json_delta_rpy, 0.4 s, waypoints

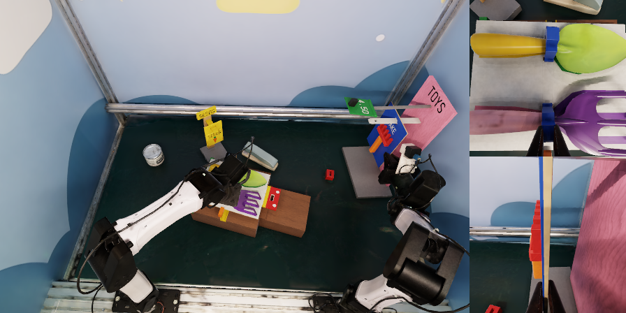R 432 -450 205, 99 9 -14, 9 -100 -2, 4. L 299 72 166, 43 -10 -90, -24 -97 -1, 12. Camera -100 17 963, 56 4 -83, 4 -100 -1

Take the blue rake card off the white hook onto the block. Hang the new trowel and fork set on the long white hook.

{"right": {"position": {"x": -12.3, "y": 76.0, "z": -1.4}, "rotation": {"roll": 2.1, "pitch": 1.0, "yaw": -1.9}, "grip": 0.00}, "left": {"position": {"x": 0.7, "y": 68.3, "z": 105.7}, "rotation": {"roll": -1.0, "pitch": -2.2, "yaw": -0.1}, "grip": 0.01}}
